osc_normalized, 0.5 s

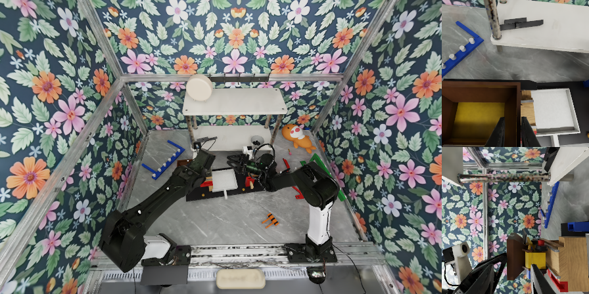R 383 29 173, 37 93 0, 0 0 -100, 39. L 336 166 201, 71 3 -70, 7 -100 3, 19. Camera -125 84 908, 63 -1 -78, -2 -100 0

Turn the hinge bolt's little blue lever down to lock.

[0.000, 0.000, 0.000, 0.000, 0.000, 0.000, 0.15, 0.000, 0.001, -0.001, 0.004, 0.001, 0.000, 0.57]
